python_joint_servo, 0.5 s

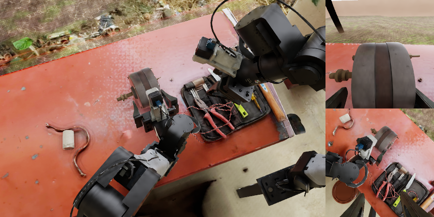R joints 31 79 90 -68 -10 -17, 267 -116 279, 36 42 -83, 77 -63 2, 55. L joints -56 122 52 47 -59 -20, 368 18 67, 98 8 -20, 8 -100 -2, 91. Camera 48 89 826, 34 -12 -93, -34 -94 0
right.servo_j([0.537, 1.385, 1.567, -1.192, -0.175, -0.299])
right.gripper.move(0.055)
left.servo_j([-0.982, 2.137, 0.904, 0.822, -1.027, -0.341])
left.gripper.move(0.091)

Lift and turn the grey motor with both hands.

right.servo_j([0.537, 1.384, 1.567, -1.191, -0.176, -0.299])
left.servo_j([-1.154, 1.903, 0.798, 0.575, -1.168, -0.506])
left.gripper.move(0.092)
